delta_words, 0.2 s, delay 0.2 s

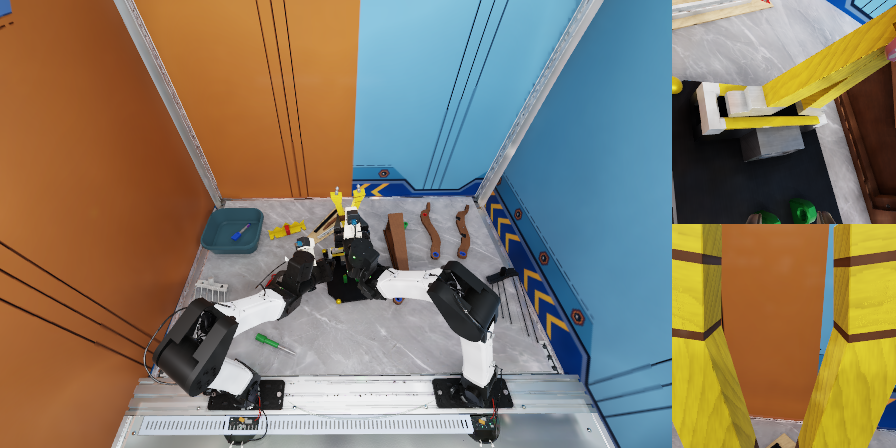R 27 641 569, -12 -8 99, 99 0 12, 58. L -32 763 476, 50 48 72, 78 -62 -12, 26. Camera 876, -1 76 64, 100 1 0

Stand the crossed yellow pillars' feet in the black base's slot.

R down 12 near 1 tipaway 0 close 41 L right 0 tipaway 0 close 1
